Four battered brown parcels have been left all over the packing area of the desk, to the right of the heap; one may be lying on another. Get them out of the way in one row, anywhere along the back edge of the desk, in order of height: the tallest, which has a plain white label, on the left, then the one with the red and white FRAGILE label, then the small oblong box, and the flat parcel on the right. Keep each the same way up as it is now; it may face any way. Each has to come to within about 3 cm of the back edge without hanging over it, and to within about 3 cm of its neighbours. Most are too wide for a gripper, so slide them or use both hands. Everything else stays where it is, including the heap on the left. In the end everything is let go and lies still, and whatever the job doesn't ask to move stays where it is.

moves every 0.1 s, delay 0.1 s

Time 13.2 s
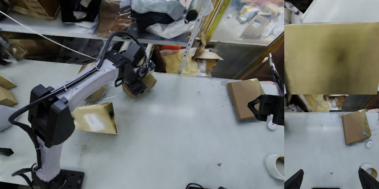C566 R588600286505587548599500488092 L496659333526595517555499417077

L540482489502488498500
L536490492501486499500
L532494494501486499500
L522493498502488499500
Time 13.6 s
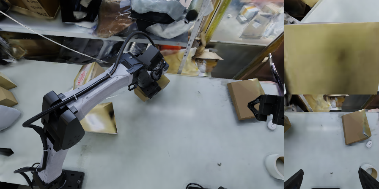C566 R588600286505587548599500488092 L510655328527594519562499421077

L518492500503489499500
L516492501503490499500
L516493501503492499500
L514494500502493499500
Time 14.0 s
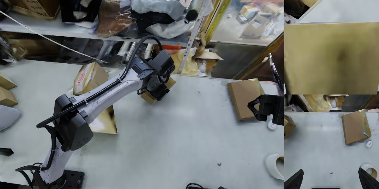C566 R588600286505587548599500488092 L517656326525594522568499427077

L512494501502494500500
L510492502503495499500
L510492503503496499500
L509491503503496499500
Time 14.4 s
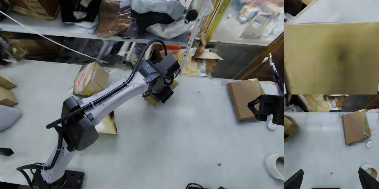C566 R588600286505587548599500488092 L521657324523595522572499430077

L510492503503496499500
L507493502503497500500
L505492503503498499500
L503491504503498499500
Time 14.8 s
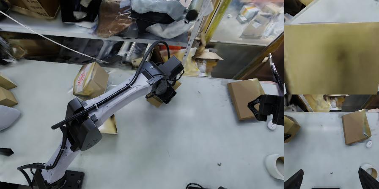C566 R588600286505587548599500488092 L523658323523595523573499432077

L501490505503498499500
L501490505503499499500
L502490505503499499500
L501490505503499499500
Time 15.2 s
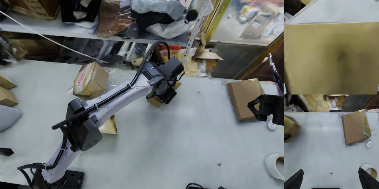C566 R588600286505587548599500488092 L523658323523595523574499433077

L502490505503499499500
L501490505503499500500
L502490505503499499500
L502490505503499499500
L502491505503500499500
L502491505503500499500
L502491505503500499500
L502491505503500499500
L502491505503500499500
L502491505503500499500
L501493504
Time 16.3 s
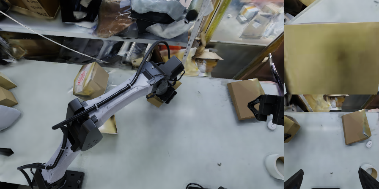C566 R588600286505587548599500488092 L524657324523594524574499433077

L500496502
hold
hold
hold
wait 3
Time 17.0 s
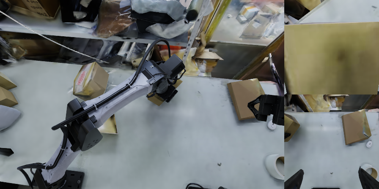C566 R588600286505587548599500488092 L524655324524594526574500433077

hold
L497509496
L495517492
L492523490
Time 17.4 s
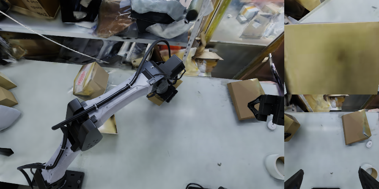C566 R588600286505587548599500488092 L524658325524594526574500433077

L492514490
L498499495502500498500
L498502495
L498502495
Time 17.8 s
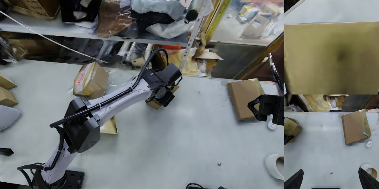C566 R588600286505587548599500488092 L523665323522594526574501433077

L497502495
L497501495499500499515
L497501494499500499515
L496501494498500500509
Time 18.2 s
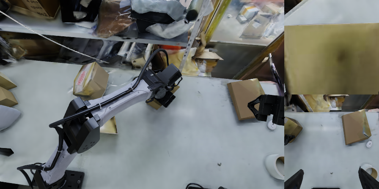C566 R588600286505587548599500488092 L523666323523594527574501433086

L496499494
L497498495
L497498495
L494485491
L490472487
L488456484
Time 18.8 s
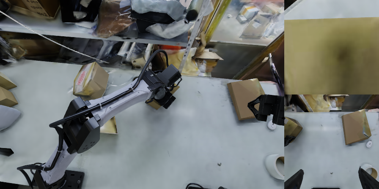C566 R588600286505587548599500488092 L522666322521594525574502433091

L490443485501500496500
L495454489502500495500
L500470494502499496500
L500486495
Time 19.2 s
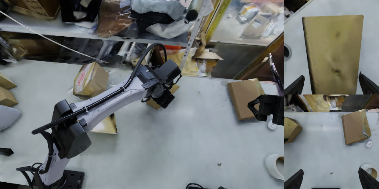C566 R588600286505587548599500488092 L519654319522594526574501432091

L498494495
L498494496
L498495496
L498495496
L498494497
L498495496
L498494497
L498495497
L498495497
L498495496
L498495497
L498495496
L498495496
L498495497
L498495496
L498494497
L498495496
L498495496
L498494496
L498495496
L498495497
L498495496
R489508505499503501500 L490489496497495496500
R477516510497506501500 L482484495495491494500
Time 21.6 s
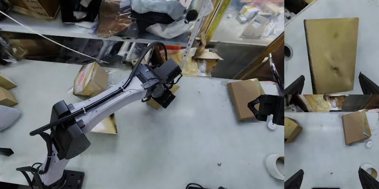C566 R587600286505587548599500488092 L519653319522594526574501432091

R479515509497506502500 L483485495495492494500
R480515508497510502500 L482483496495491493500
R478518512497512501500 L478486499494490492500
R471524514495513502500 L473489498492488492500
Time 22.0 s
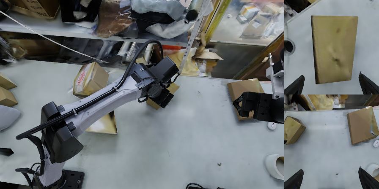C566 R579605290505589546599502486092 L516649317524594526577498436091

R481520510496512501500 L479491498493490493500
R482520511496513501500 L480491497493490493500
R478519512497513501500 L479492495493491493500
R471524515496513502500 L475491495492489492500
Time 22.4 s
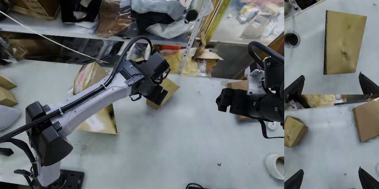C566 R569612294507591540598502478092 L509646317527593524582491444091

R478521512496512501500 L479491497493491493500
R479520512497513501500 L479491497493491493500
R476520513497513501500 L477493495493490493500
R470523515497513501500 L474494494492489492500
